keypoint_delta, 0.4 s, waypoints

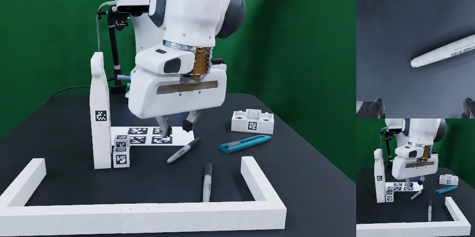R 0 201 588, -13 99 6, 76 6 65, 42. Camera 279, 0 30 95, 100 -1 0

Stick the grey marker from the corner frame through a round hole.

R529495506510497465548493394
